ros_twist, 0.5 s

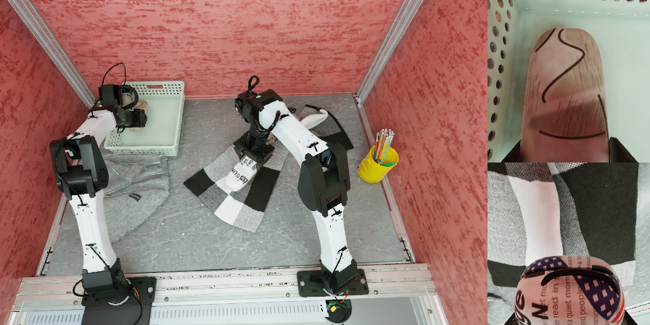R 347 -82 128, -15 16 -98, -64 -76 -3, 64. L 611 351 43, 59 -3 -80, -2 -100 2, 64. Camera -83 -43 868, 51 -2 -86, -4 -100 0

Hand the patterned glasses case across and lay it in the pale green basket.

right_twist: {linear: {x: -0.004, y: 0.032, z: 0.001}, angular: {x: 0.01, y: 0.04, z: -0.15}}
right_gripper: {position: 0.058}
left_twist: {linear: {x: 0.014, y: -0.001, z: -0.041}, angular: {x: 0.01, y: -0.01, z: 0.00}}
left_gripper: {position: 0.059}
